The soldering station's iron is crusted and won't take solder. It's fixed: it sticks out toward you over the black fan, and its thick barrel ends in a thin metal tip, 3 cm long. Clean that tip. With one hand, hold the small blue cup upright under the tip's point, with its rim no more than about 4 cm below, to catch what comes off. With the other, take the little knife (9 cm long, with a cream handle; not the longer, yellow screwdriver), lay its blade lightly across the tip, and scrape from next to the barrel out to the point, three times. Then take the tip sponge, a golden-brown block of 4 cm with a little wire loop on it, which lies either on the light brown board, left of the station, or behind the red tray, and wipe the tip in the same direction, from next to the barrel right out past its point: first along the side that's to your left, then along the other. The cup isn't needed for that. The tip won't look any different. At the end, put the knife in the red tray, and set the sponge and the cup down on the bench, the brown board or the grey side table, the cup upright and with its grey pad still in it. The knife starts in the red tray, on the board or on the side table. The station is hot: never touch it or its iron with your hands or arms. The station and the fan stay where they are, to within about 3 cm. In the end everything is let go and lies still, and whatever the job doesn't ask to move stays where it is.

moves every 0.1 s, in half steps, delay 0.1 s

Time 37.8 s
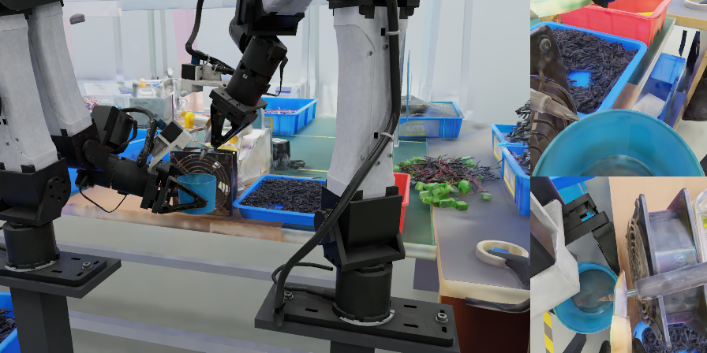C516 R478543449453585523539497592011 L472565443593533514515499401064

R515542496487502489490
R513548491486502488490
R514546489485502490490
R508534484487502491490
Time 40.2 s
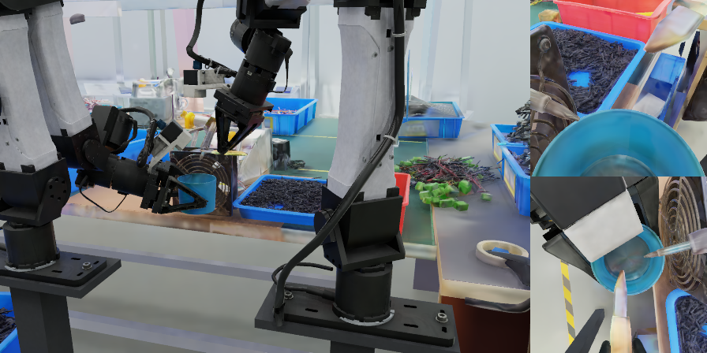C516 R482544437459591509538507592011 L472565443593533514515499401064

R504502495
hold
hold
hold
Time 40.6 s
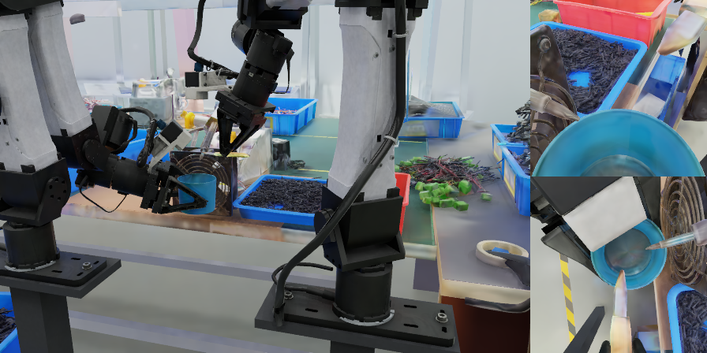C516 R482544437460591510538507592011 L472565443593533514515499401064

hold
R525514503496512498490 L473500491501496498490
R549526504493526496490 L444498482501494498490
R551526505493528496490 L443496476504496495490
R548518512497530496490 L442486487514498494490
R547510518501530498490 L437482501516498494490
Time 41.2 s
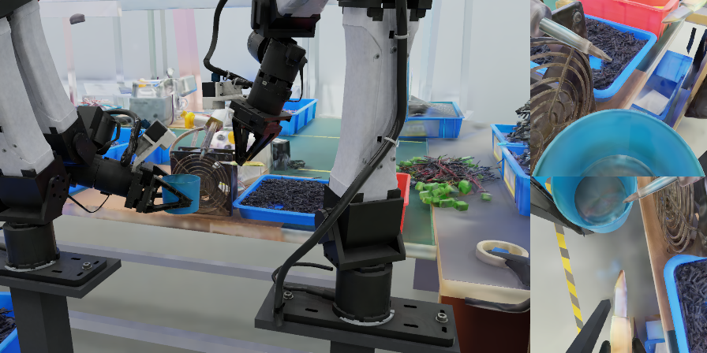C516 R491549437463593510549510587011 L462566443591535520524493403064

R555508520501532498490 L432470520523496494490
R541506516501526498490 L451458532538500494490
R543506517501526498490 L455468542538496494490
R551508518501528498490 L452484548525490494490
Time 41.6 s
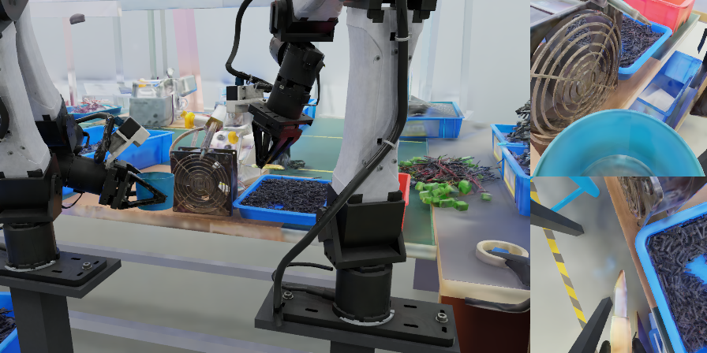C516 R499550439467593515561509579011 L452563446590534528531497405064

R563510522501534498490 L444492555512484495490
R563514522499534497490 L450494565508480497490
R561518521497532496490 L458498573507478499490
R561522521497532496490 L463502575497474496490
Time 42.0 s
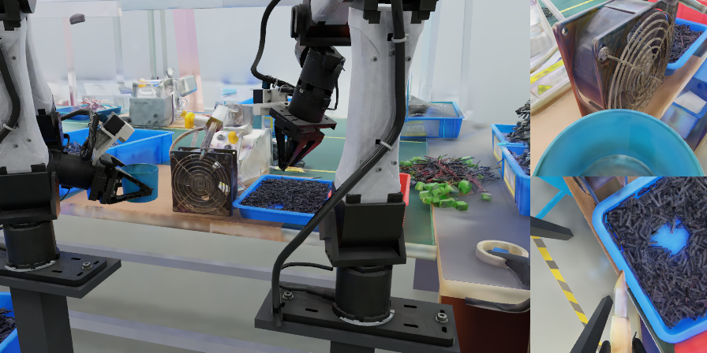C516 R510552441471594521574508567011 L443562458585532541541508409064

R548522517496524498490 L474508554484476492490
R554516522496526498490 L479514557478476489490
R564510529499530497490 L481514566480476490490
R573508538502532496490 L483518572478476489490
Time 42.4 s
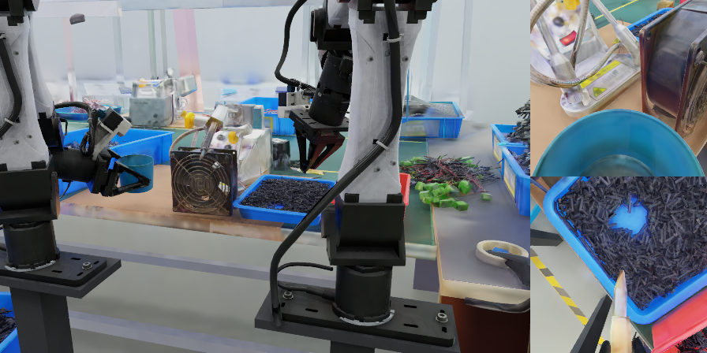C516 R520553444476594524583507555011 L438562470580530552552510415064

R575506539502532496490 L485518575478474489490
R574506541502532496490 L485518580480472490490
R576502544504534497490 L485520582480470490490
R554496540505524498490 L488520556480476490490
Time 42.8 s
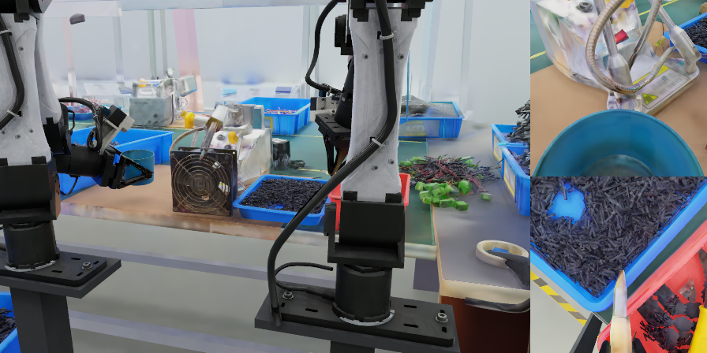C516 R532555447482594528592506540011 L436563484574529561562507422064

R550500535504524497490 L493520559482474491490
R550506535504526497490 L499516571487472494490
R562512537502532496490 L501516585489468495490
R545508531502526496490 L496518563487474496490
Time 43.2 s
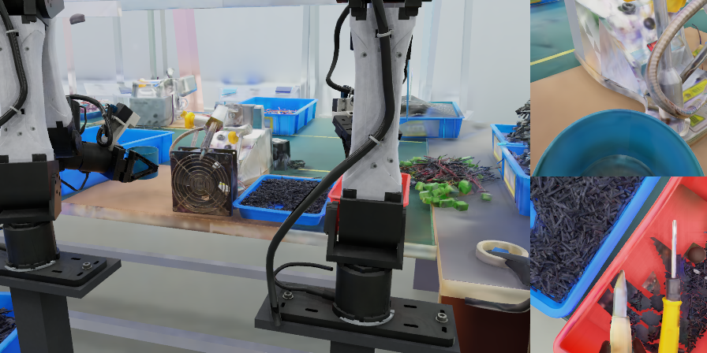C516 R541558449488595530596504526011 L436563496566529569571504430064

R521526517497528496490 L497530561487472496490
R501542507495530497490 L501536567490470497490
R495558493489530499490 L504542564490472497490
R486564484488526501490 L498544541490478497490
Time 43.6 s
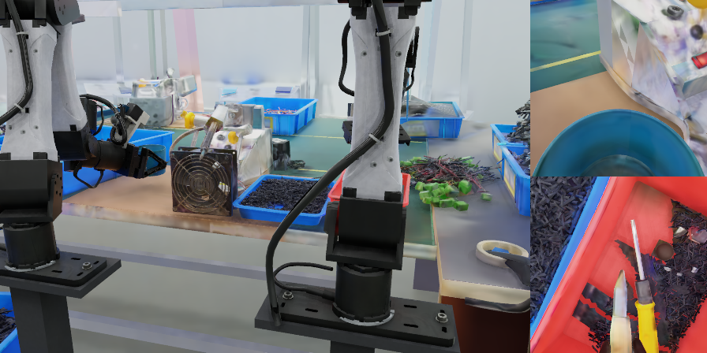C516 R543561450493595531599502515011 L438566505560530574578502437064

R486558488492522498490 L491538522492484498490
R487552491494518499490 L491536509494490499490
R488544492494516499490 L496530505496494498490
R491538496494514499490 L498526504
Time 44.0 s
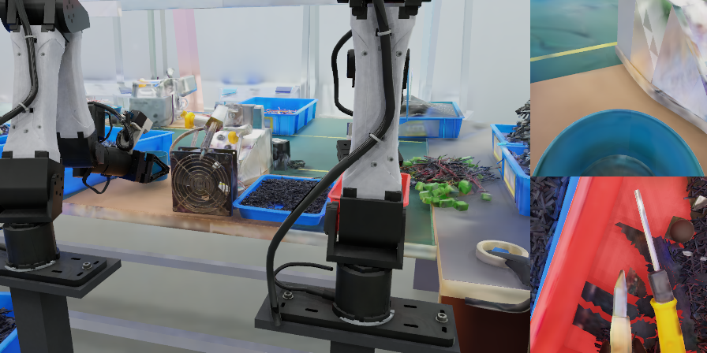C516 R541568448496595531600502506011 L437569507556531577581501441064

R491534496494510499490 L499526502
R492528498496508500490 L500524500
R495520506498506499490 L499518502
R494516513501504498490 L500516500
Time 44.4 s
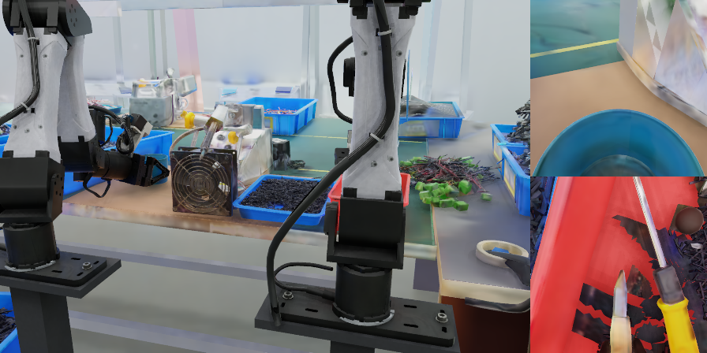C516 R541571448498595530600502502011 L437571507555531577581500442064

R496516518505502498490 L500514500
R497516516 L502514501
R495516506 L499514502
R496514505 L502512501
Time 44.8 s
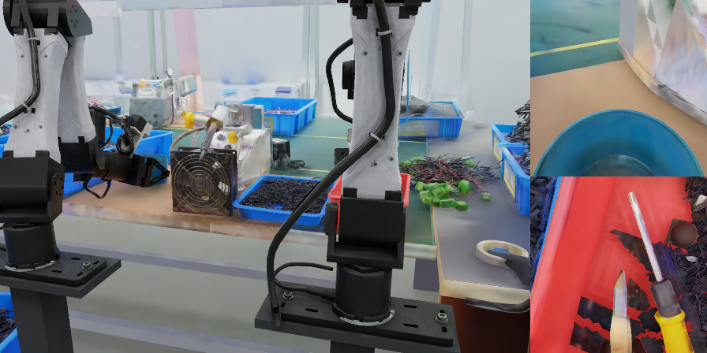C516 R541571450499594534600501501011 L437572507555531577582499442064

R496514505 L500506500
R495512506 L502502501
R496514505
R496514505
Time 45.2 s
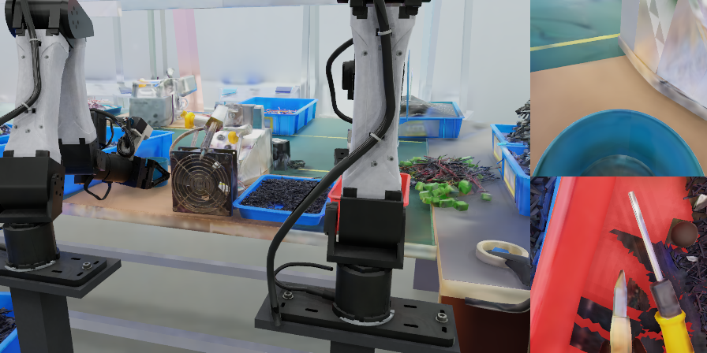C516 R541571450499594534600501501011 L437572507555532577582499443064

R496510505
R496504503
hold
hold
